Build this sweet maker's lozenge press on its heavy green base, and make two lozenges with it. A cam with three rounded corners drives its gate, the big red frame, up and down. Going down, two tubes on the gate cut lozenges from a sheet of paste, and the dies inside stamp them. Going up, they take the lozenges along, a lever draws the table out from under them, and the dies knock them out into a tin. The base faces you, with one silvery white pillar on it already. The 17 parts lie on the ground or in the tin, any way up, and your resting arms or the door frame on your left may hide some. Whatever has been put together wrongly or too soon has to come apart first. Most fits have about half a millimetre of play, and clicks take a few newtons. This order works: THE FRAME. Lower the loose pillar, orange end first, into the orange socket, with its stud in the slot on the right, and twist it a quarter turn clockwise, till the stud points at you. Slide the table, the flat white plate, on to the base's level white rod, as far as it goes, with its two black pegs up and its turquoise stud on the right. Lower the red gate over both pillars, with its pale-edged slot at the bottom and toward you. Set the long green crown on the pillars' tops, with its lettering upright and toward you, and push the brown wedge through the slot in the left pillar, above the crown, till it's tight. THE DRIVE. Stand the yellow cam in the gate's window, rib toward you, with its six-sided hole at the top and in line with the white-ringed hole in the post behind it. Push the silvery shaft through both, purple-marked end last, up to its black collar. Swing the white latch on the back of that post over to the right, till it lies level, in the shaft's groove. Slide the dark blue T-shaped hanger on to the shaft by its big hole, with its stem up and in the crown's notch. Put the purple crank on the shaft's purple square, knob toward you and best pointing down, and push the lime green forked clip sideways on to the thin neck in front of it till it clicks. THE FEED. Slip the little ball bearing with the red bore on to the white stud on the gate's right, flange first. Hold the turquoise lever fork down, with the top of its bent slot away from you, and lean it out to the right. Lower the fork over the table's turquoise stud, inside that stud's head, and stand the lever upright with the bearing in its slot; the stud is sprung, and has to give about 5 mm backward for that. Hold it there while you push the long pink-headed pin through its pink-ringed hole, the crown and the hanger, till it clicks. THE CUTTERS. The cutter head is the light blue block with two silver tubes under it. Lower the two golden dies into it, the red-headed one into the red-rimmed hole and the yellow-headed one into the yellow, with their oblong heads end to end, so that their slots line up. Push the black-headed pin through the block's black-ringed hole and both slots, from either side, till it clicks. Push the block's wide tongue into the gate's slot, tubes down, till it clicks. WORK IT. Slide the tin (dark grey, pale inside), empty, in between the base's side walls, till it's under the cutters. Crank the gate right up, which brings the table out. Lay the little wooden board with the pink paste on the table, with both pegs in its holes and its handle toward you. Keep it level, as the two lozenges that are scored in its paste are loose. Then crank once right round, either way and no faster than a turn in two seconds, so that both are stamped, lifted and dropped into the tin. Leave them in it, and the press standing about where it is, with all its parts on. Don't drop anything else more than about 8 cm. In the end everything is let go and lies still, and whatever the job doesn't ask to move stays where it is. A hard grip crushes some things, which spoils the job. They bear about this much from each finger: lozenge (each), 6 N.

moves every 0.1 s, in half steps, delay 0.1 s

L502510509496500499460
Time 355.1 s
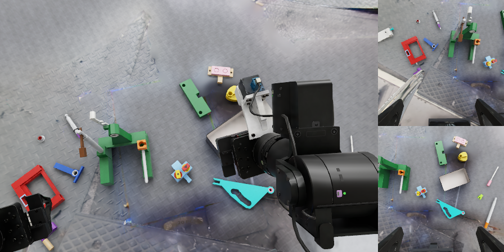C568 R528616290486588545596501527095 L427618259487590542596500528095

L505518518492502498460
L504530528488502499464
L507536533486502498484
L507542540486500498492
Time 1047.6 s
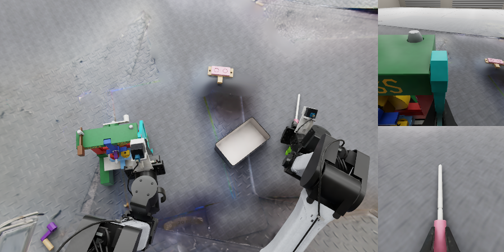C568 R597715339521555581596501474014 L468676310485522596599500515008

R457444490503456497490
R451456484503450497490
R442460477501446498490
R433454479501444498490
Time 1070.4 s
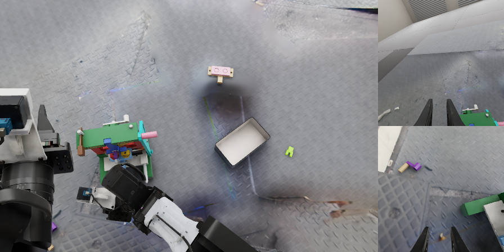C568 R440687269429570505510503599029 L442587294475521595593531518020

R414514540513526506500 L499492496
R422510540513524506500 L499494498
R424512541512524508500 L499496498
R420514542514522508500 L501496498
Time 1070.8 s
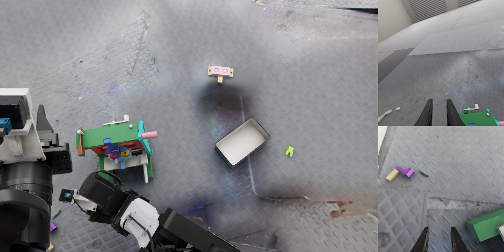C568 R428694269432573509515502599029 L442587294475521595593532517020

R437502540514520510500 L501496498
R437500545513518512500
R436496550513516514500
R426496549510510515500
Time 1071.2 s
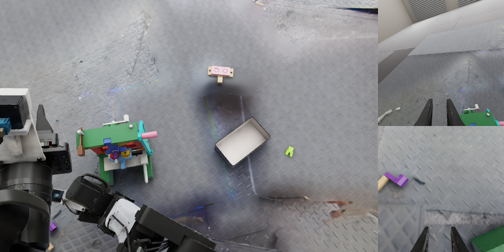C568 R420700271434574512518500598029 L442587294475520595593532518020

R426498539504502514500
R434496521499494510500
R439498503493486509500
R449500488488478505500
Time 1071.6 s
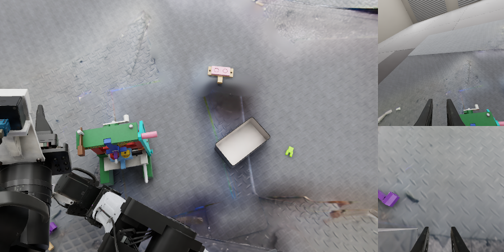C568 R409703274432572510517502599029 L442586294475520595593532518020

R457506477485472502500
R463506471483468501500
R468504468483466501500
R476502468483466501500
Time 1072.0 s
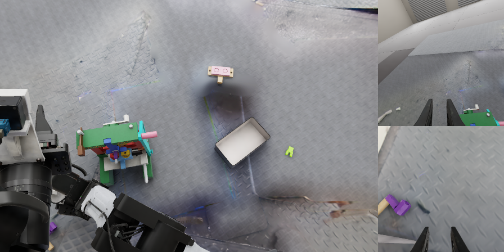C568 R402705270431573493503511599029 L442586294475520595593532518020

R480500469483466501500
R482500474487468502500
R484500477489470503500
R487500480495470503500
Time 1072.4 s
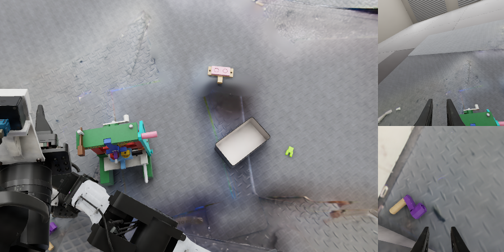C568 R398705264435571475486521597029 L442586294475520595593532518020

R488500482498468506500
R490500483504462507500
R493500481509458511500
R495500480515454515500
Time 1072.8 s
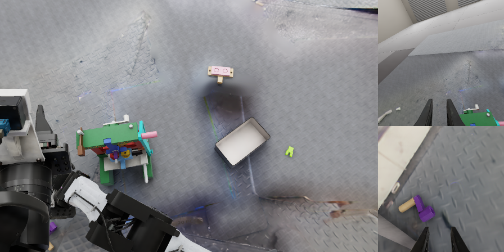C568 R396705261439570462469523592029 L442586294475520595593532518020

R498500477516452517500
R499500483513464514500
R499500483513466514500
R499498483515466515500
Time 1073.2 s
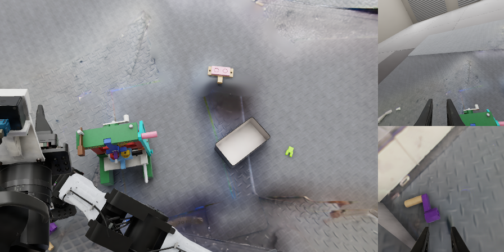C568 R396705258444568454450516585029 L442586294475520595593532518020

R496498486514470516500
R496498484516468517500
R499498483515466519500
R498500487514468516500
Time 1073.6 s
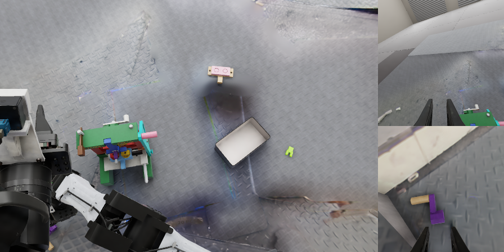C568 R396705256447568449436508577029 L442586294475520595593532518020

R498500491509478513500
R499502498506488508500
R498502499503494505500
R496502501
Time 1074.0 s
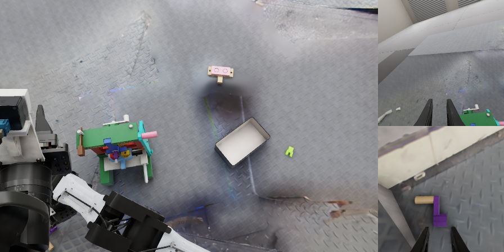C568 R396704254450567446428502569029 L442586294475520595593532518020

R495502503
R495502503
R495500505
R495498505
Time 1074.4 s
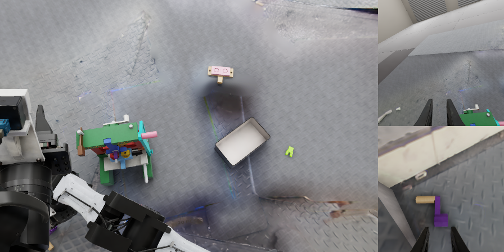C568 R396705254450567445427502569029 L442586294475520595593532518020

R495498505
R495498503
R497498503
hold
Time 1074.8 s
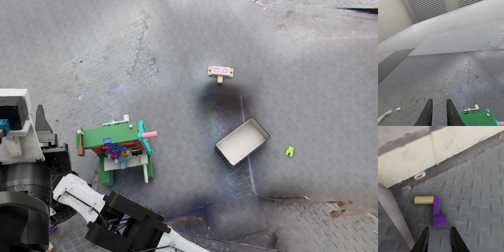C568 R396705254449567446427500569029 L442586294475520595593532518020

hold
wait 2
R497514497504500499507
R492530491507500498507
R491540487509500496500
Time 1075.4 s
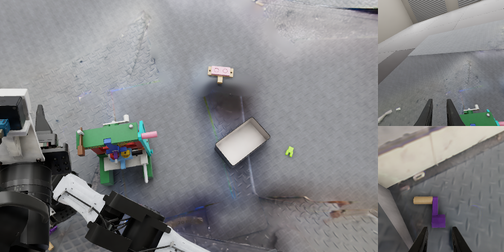C568 R395705254449567446427499568034 L442586294475520595593532518020

R492544485512500495500
R492538491512502495500
R494532498511504497500
R496528505507504496500
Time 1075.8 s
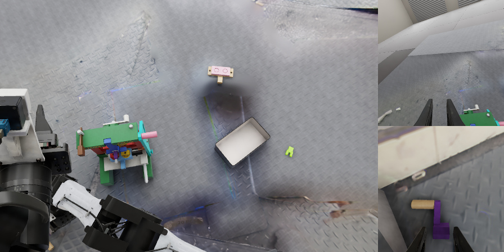C568 R394710251450568446426498567036 L442586294475520595593532518020

R501530504506506493500
R503534503504506493500
R502532501506504493500
R500528500505504495500
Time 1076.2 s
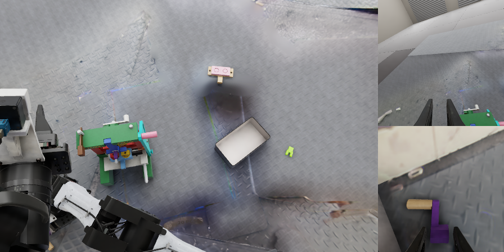C568 R393712251449568447426496567036 L442586294475520595593532518020

R500524500504504493500
R502518501504504493500
R501512502504504495500
R503508503504504495500
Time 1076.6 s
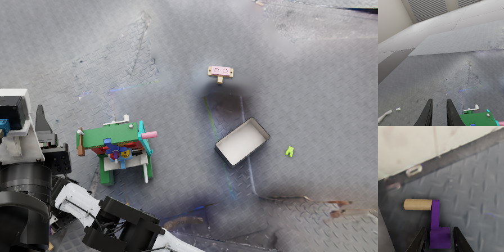C568 R393715250449568447426496567036 L442586294475520595593532518020

R501508502504504495500
R501508502504504495500
R501508502504504495500
R501506502503504497500
R501504502
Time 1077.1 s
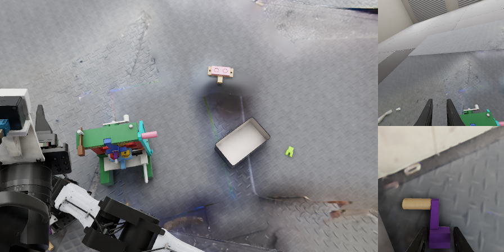C568 R393715251450570449426497568036 L442586294475520595593532518020

hold
R504502499
R504500499
hold
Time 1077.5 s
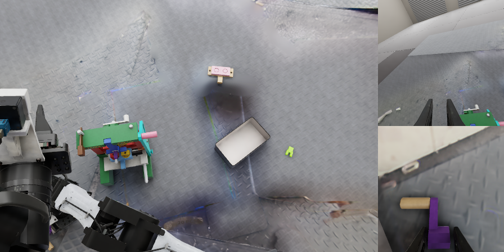C568 R393716251450570450427497568036 L442586294475520595593532518020

hold
hold
hold
hold
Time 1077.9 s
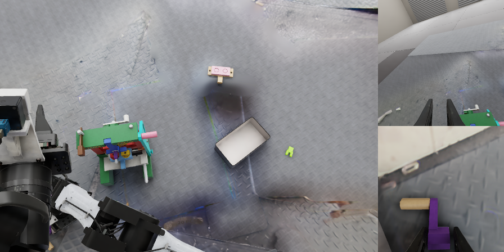C568 R393716251449570450427496568036 L442586294475520595593532518020

hold
R502498501501500498464
R502498501501500498464
R499498502502500499479
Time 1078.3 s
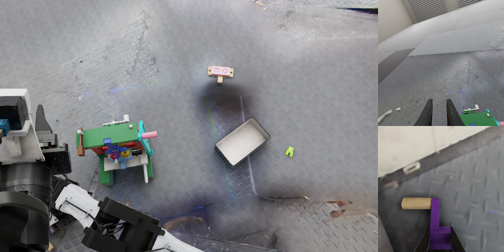C568 R393716251450570449427497568022 L442586294475520595593532518020

R499498504502500501479
R497496503502500501479
R497496503
R497496503
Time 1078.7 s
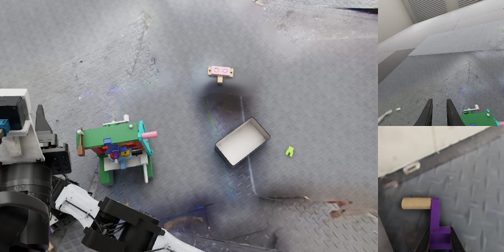C568 R393716251450570449427497568023 L442586294475520595593532518020

R497496503
R498498501
R498498501
R498498501
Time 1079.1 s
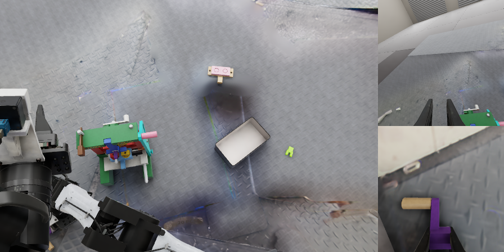C568 R393716251450570450427497568023 L442586294475520595593532518020

R498498501
R498498501
R498498501
R498498501
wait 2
R498484506
R500472508
R499446516501502502490
R500422523500504506490
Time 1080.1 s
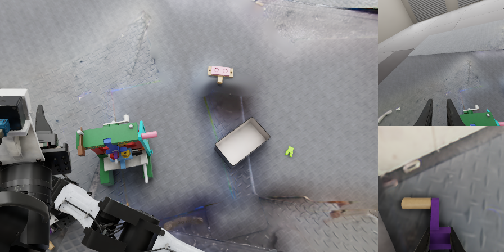C568 R394716251451572450427498568023 L442586294475520595593532518020

R493408531494516507490
R490404537488528507490
R495430540479540500490
R498458537474546495490
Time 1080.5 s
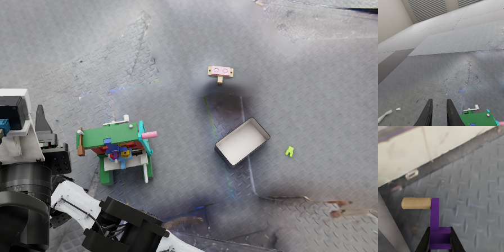C568 R393705254448572454432497573023 L442586294475520595593532518020

R499480531471548492490
R499488527471550492490
R499484525471550494490
R496476528471550498490
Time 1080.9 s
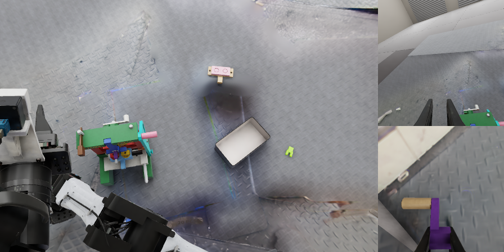C568 R396706258445573459450510586023 L442586294475520595593532518020

R495464532476552504490
R496458534481554507490
R498452543494554513490
R493448552505552518490
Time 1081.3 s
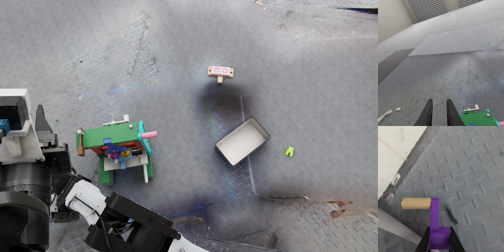C568 R400707260441574467473520594023 L442586294475520595593532518020

R493446562515552521490
R493446569520550524490
R503446570524550524490
R509446569526550524490
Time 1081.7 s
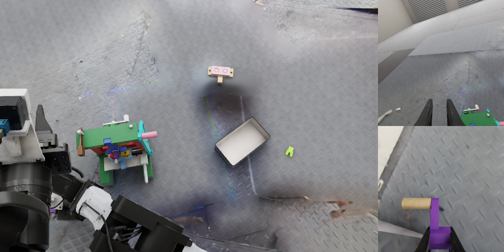C568 R404704266435575488495512599023 L442586294475520595593532518020

R529448558525548522490
R545448548524546519490
R533452537517534520490
R533460522510520515490
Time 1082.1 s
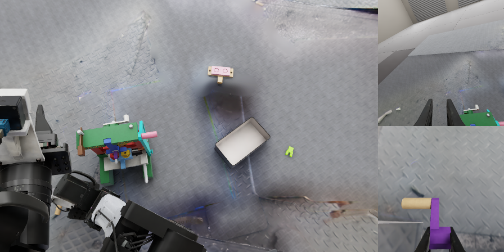C568 R414703272435575512516499599023 L442586294475520595593532518020

R539472509505510512490
R554484494500502506490
R564488495499496504490
R564486502501490504490
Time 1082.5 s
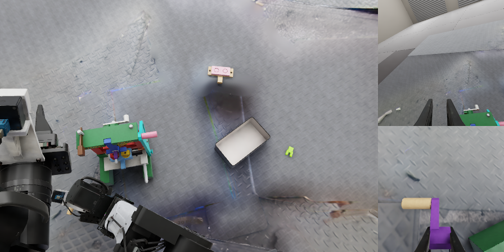C568 R423703271438576517521496598022 L442586294475520595593532518020

R562486501501486504490
R561486497502480507490
R565490491500474506490
R565492490500472506490
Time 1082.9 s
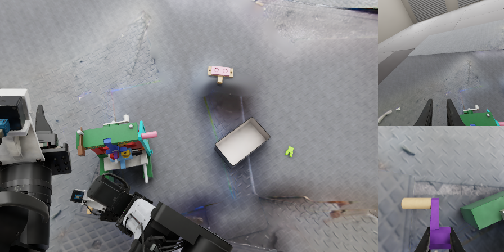C568 R437704271441580515517494598022 L442586294475520595593532518020

R564488493502466509490
R567488492503462511490
R563488491503462511490
R565492491501456513490
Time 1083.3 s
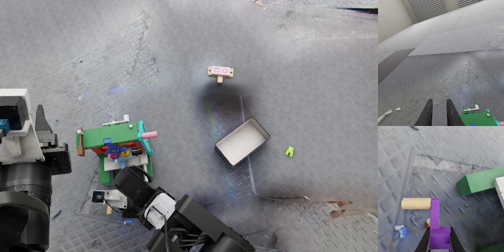C568 R451704273442581510506492600023 L442586294475520595593532518020

R565494491496452515490
R555494491496456515490
R559494475489458518490
R563492460484456520490
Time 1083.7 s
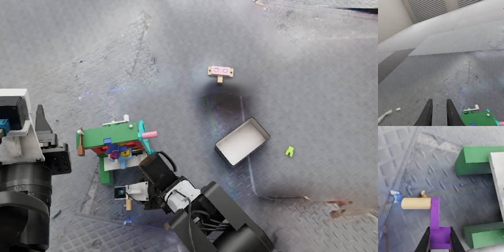C568 R463705277440580502491491599023 L442586294475520595593532518020

R563492455481460522490
R559498463485468523490
R545504467487474523490
R534508468490478522490
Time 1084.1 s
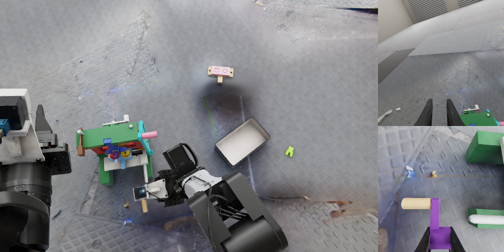C568 R474705276437577490478494597023 L442586294475520595593532518020

R521518469489484518490
R509522467487488515490
R503524468486492513490
R502520471486496513490
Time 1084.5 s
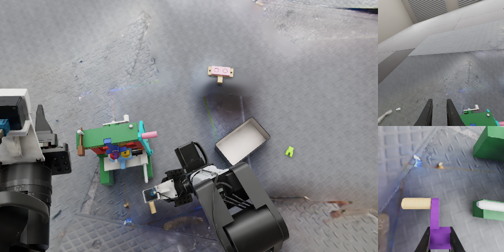C568 R478708275436575486471493595023 L442586294475520595593532518020

R498512477488498513490
R498510479490500514490
R496512478490500514490
R498516479488500513490
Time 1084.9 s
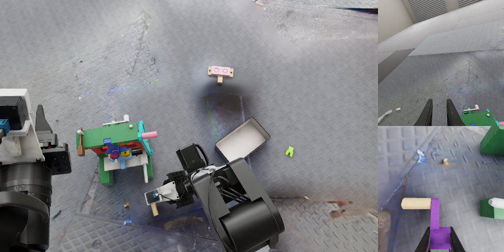C568 R479710274436575485470493595022 L442586294475520595593532518020

R500516479488500513490
R497508480488500513490
R495502482488500513490
R493498481488500513490
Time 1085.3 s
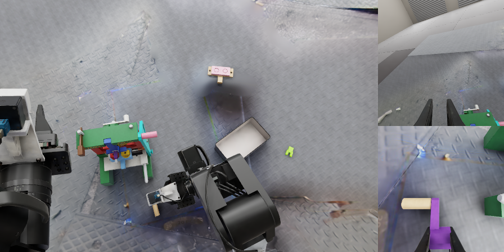C568 R480713274436575485470493595022 L442586294475520595593532518020

R493498479488502513490
R493498479488502513490
R493500479488502513490
R495498482488502511490
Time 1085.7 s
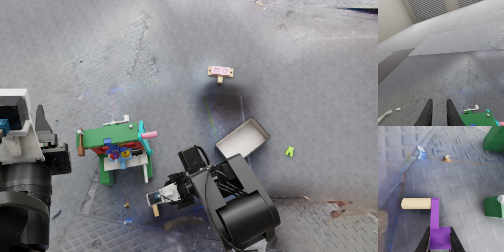C568 R480713273435574484469493595022 L442586294475520595593532518020

R495496488491502508490
R495494495494500507490
R497496497
hold
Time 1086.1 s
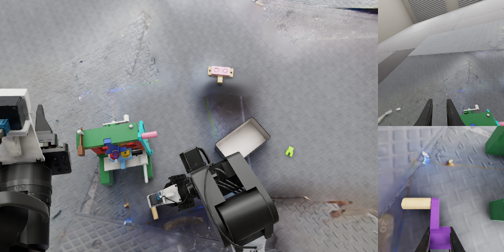C568 R479712272432571482470496595023 L442586294475520595593532518020

hold
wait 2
R501506502
R501510502
R501514502501502498490
